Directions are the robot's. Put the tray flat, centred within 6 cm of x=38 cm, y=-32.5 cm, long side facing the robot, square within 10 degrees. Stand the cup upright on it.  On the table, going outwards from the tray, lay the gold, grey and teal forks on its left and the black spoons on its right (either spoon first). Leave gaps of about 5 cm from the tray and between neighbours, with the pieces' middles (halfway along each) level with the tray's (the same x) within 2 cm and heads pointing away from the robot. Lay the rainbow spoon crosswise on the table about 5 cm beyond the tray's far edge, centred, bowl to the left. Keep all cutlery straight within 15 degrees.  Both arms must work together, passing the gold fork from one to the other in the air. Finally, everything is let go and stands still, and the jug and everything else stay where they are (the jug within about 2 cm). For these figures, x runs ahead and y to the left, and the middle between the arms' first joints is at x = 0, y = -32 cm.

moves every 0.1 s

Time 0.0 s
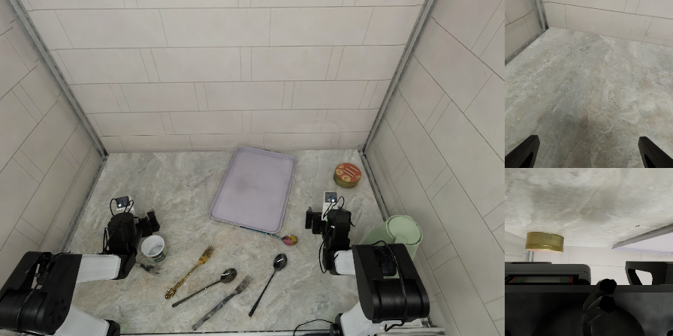C550 R564703377506539592400507504092 L405704370478545587596496526093

R497496498498497500500 L502494495
R494492497497494500500 L504488490499501500500
R479490489490480500480 L513478469496504500500
R466488484485467500480 L522472449494506500500
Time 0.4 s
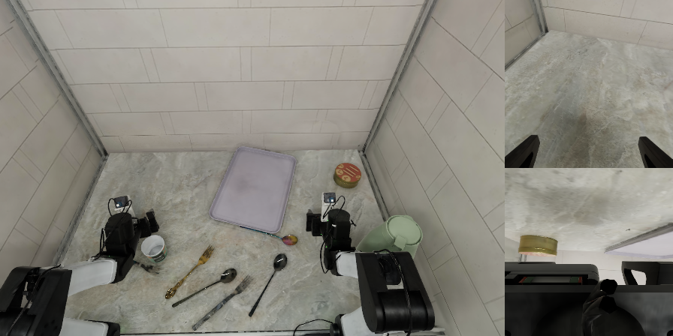C550 R561702374498545589400506494078 L407697366481544588597495523093

R452492476477454497470 L531485427489508501500
R441500469471444494480 L532505414484508502500
R434511458467438488470 L528527409479507504500
R433517449465435484480 L521535409476505506500
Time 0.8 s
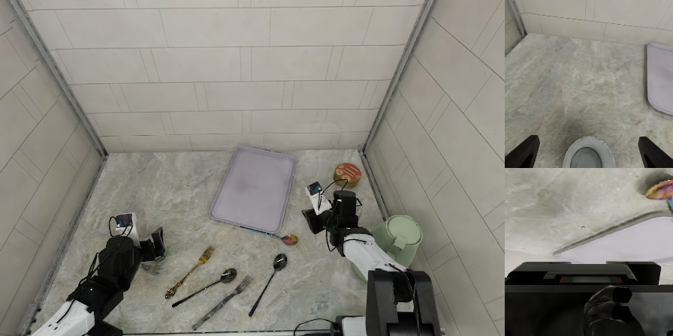C550 R547696371464563569415508448039 L423688343498544590599492506093

R437521444467437481490 L507536431478500507500
R441520441470439480500 L494534452482496509500
R460521448477454484500 L482528481489491508500
R476521459484467488500 L483518500496492505500
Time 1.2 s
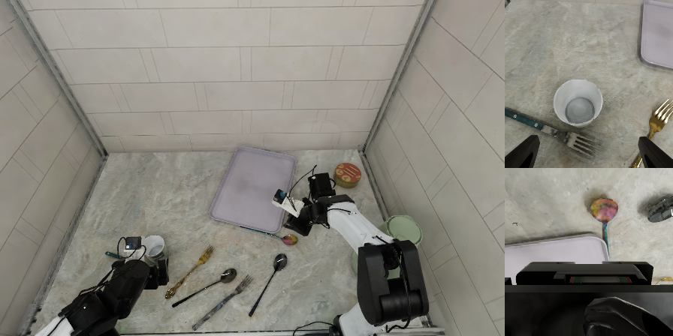C550 R530701361452583527456503410034 L427697329499558581600498503093

R490527472489481493500 L488512507499494503500
R496531485493489497500 L492510507500496502500
R498525493497494498500 L498502505
R498520495498496499500 L500499504
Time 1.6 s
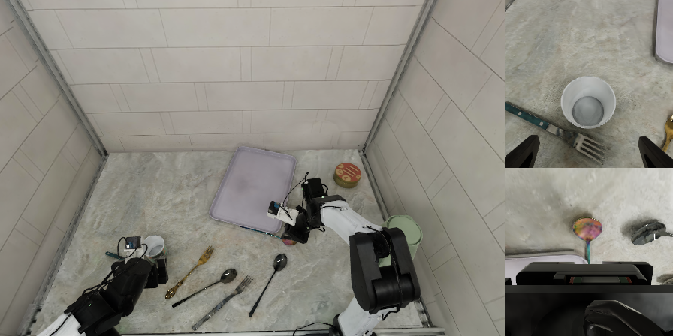C550 R529709356453587516466499406034 L425700330494559580600500508093

R497510497499497500500 L499499503
R497505498 L499500502
R497504496 L498501501
R498504495498497500500 L498501500
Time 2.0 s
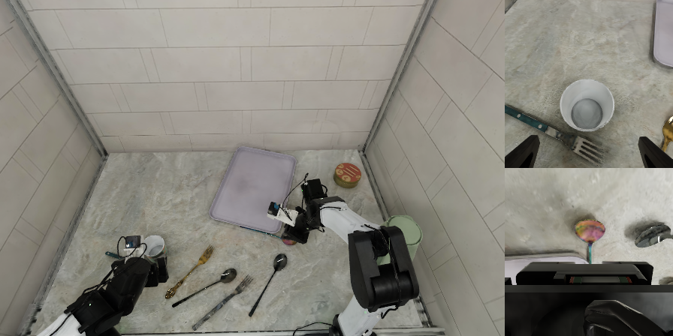C550 R528710357453587517466500406034 L425699331494558581600499508093

R498504494498497500500 L498501500
R498504494498498500500
R498504494498498500500
R498503494
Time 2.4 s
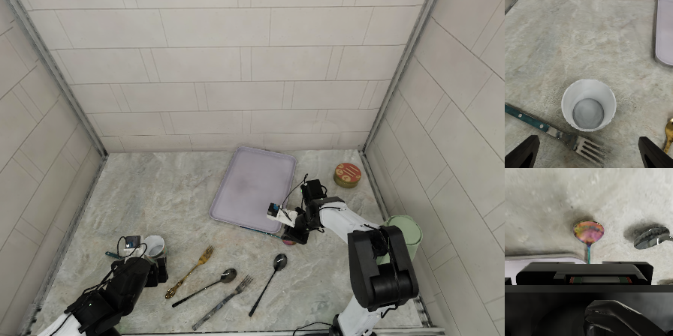C550 R528710357453587516467500405034 L424700331494558581600500508093

R499502496
R499501497
R499500497
R499500498
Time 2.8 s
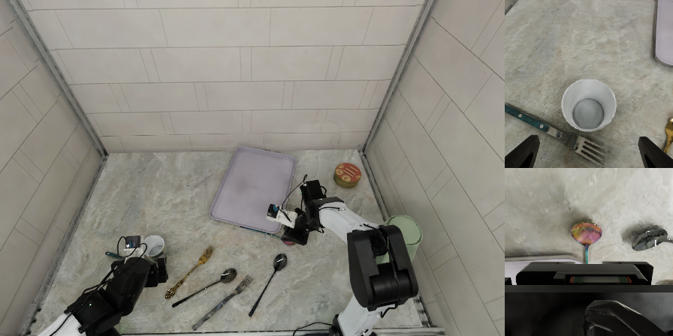C550 R528711356453587515468499405034 L424700331494559581600500508093

hold
hold
hold
R499503500 L500502502
R499507501 L500504504
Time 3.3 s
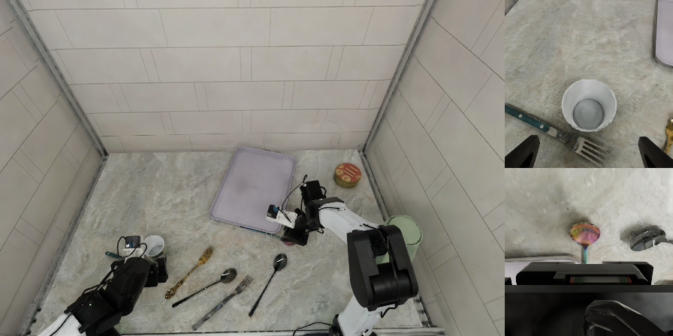C550 R528711355453587514468498405034 L424700331493558581600500508093

R499516503 L500512512
R498523506 L500518519
R497522507 L501523526
R496516509 L505521532503503498500
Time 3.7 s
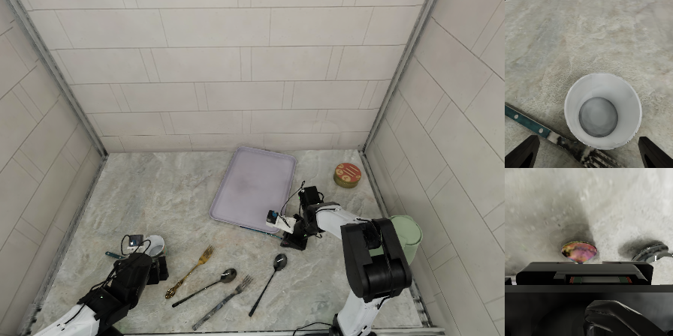C550 R528719354453588511469495405034 L421709334489563577599504511093

R494508511504500501500 L509512532505504496500
R492505512504501501500 L511502531508504495500
R492507510 L512492524510504495500
R493509508 L511486519510504495500
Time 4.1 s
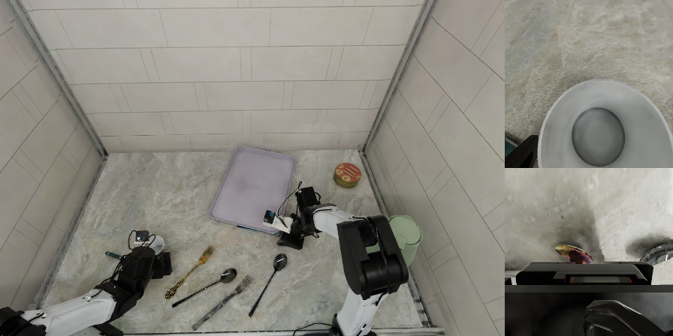C550 R525719356451586514471499404034 L422715341491563577599503510093

R496511506 L508489511507503497461
R500514504499502498500 L505493506504502498461
R502515502498503497465 L503497503502501499479
R504515501498503497465 L502499501501501499491
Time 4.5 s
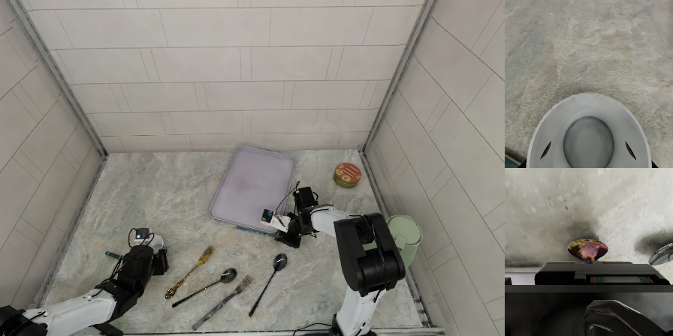C550 R523720358449585515471500404013 L423713343493560580600501508063

R505515498497503497486 L502499501500501500491
R506515497497503496487 L501499501500500500491
R506514496496503496487 L501494501
R507514495496502495490 L501490501
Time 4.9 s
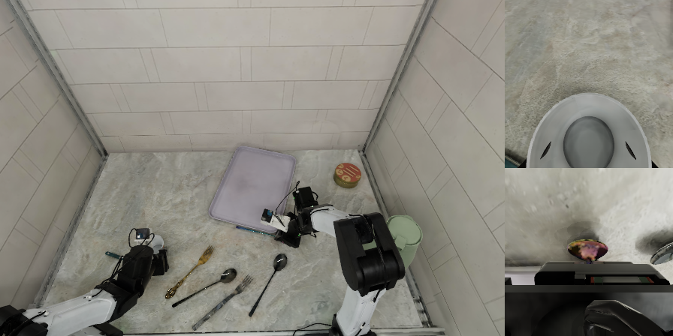C550 R523720358449584516471500404013 L423713342493560579600501508063

R505509490496499495490 L502470502
R503503486496496495490 L503450504
R502498484497495495490 L515438515501502499490
R502493482497494496490 L524443519498504501490
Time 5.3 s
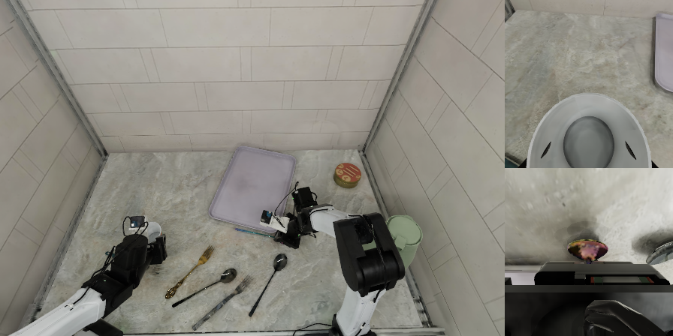C550 R522720356449585513474499403013 L426695348496554584600497507063

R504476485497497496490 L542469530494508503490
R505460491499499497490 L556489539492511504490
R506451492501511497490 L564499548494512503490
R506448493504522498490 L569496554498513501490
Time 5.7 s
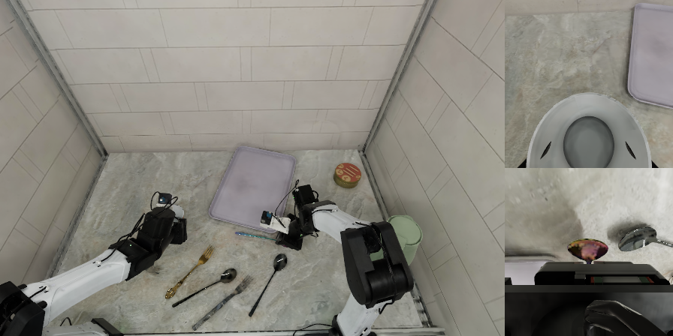C550 R523712351450586511473497404006 L442694361502563577600503495063

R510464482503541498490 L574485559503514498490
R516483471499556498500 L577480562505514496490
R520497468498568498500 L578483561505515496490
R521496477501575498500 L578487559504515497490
